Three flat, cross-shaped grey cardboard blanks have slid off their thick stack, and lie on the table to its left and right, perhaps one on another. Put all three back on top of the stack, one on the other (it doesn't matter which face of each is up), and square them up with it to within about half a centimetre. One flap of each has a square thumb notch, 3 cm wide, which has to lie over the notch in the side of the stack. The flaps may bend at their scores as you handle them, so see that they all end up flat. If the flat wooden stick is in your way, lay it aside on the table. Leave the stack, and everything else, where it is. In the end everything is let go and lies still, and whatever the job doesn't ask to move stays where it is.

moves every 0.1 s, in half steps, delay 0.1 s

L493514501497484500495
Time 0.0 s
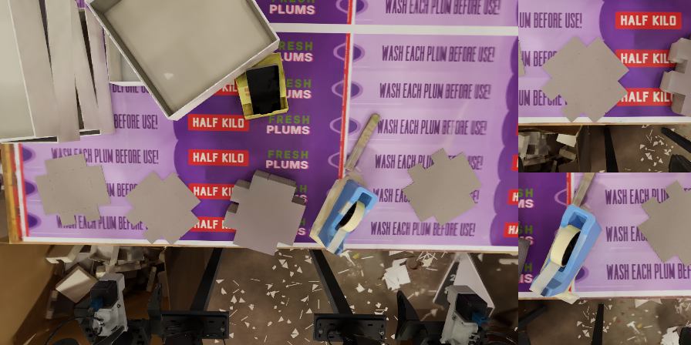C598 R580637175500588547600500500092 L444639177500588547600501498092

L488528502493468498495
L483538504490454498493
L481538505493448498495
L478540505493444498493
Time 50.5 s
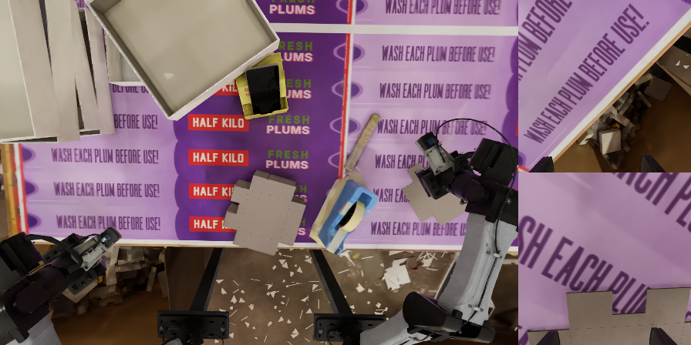C598 R609699228500599512582493556057 L409670181500600501562501422056

hold
R498522494497500503500
R497538487493500503500
R496552480488500504500
R494550474487500506500
R495548475487500506500
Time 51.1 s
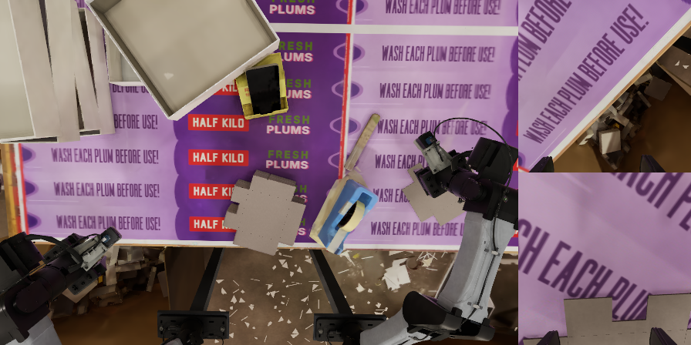C598 R610701228500599512582493556057 L409670181500600501562500422056

R497542477488500504500
R498540478491500505500
R498540478491500505500
R498534478491502505500
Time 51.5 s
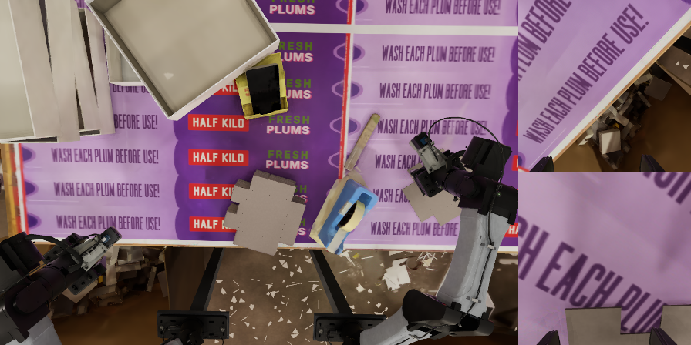C598 R609706227498600509582496557057 L409670181500600501562500422056

R496532480491502505500
R499534480489502506500
R498538478488502504500
R498534481489502506500
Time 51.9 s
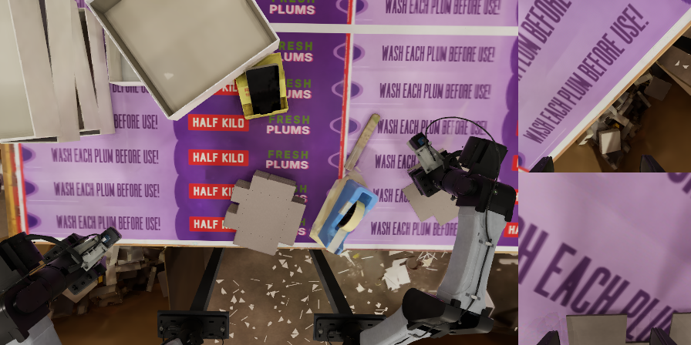C598 R609709226498600507582498557057 L409670181500600501562500422056

R499522483493502503500
R500512484494502502500
R500512484494502502500
R500512484495502504500
R500512484495502504500
R500512484494502502500
R500512484494502502500
R499512486495502504500
R496512485495502504500
R494512487494500502500
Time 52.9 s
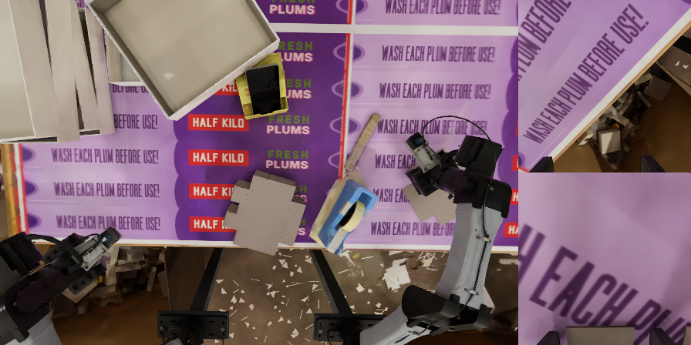C598 R609711226497600506582499557056 L409670181500600501562500422056

R494512487494500502500
R494512487494500502500
R496512485494500502500
R495512484494500502493
R493512485494500502493
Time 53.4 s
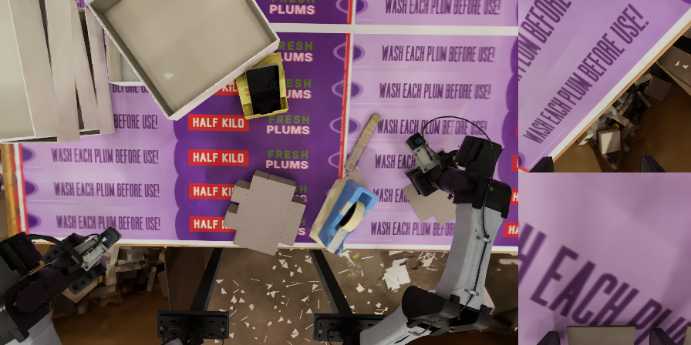C598 R608711226497600506582499557055 L409670181500600501562500422056

R496512488494500502486
R498512488494502502486
R498512488496502501486
R497512490496500501486
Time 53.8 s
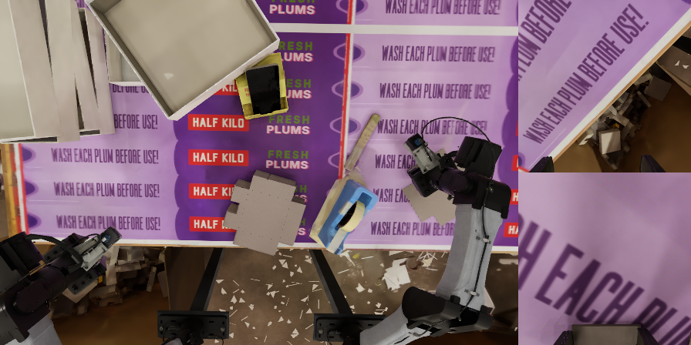C598 R608711225497600505582500557040 L409670181500600501562500422056

R497512490494500502486
R497512490494500502493
R498512491496502501493
R498498494496500501493
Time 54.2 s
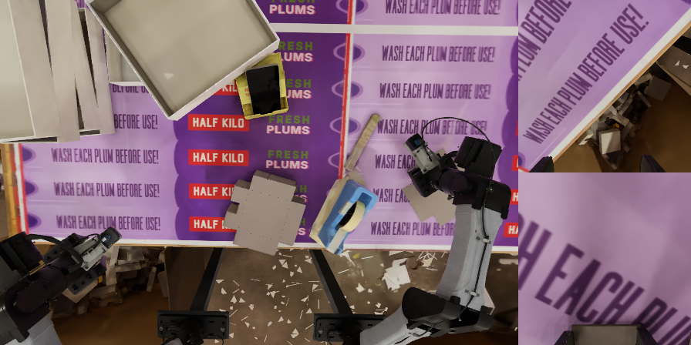C598 R608711225497600505582500557039 L409670181500600501562500422056

R497484490
R502442490500502500490
R507400492506502498490
R513362503515502496490
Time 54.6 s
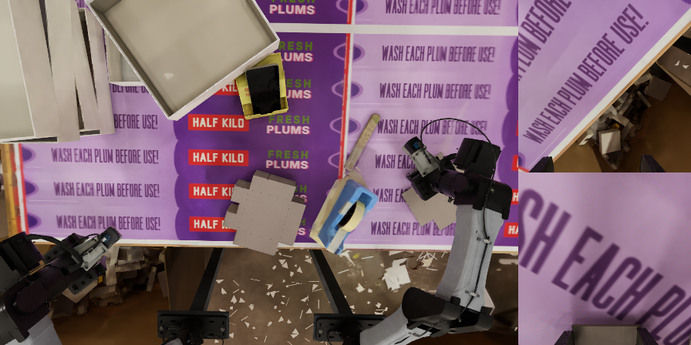C598 R607710221495600499582505558039 L409670181500600501562500422056

R522328518526502491490
R524354527531502490490
R521394526529500492490
R515428519521500494490
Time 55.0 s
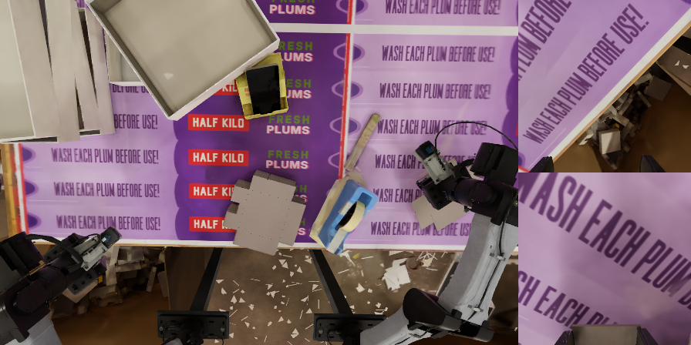C598 R608696220495600499582504557039 L409670181500600501562500422056

R511434517519500495490
R511436520519500495490
R510444515517500496490
R509450514515500496490
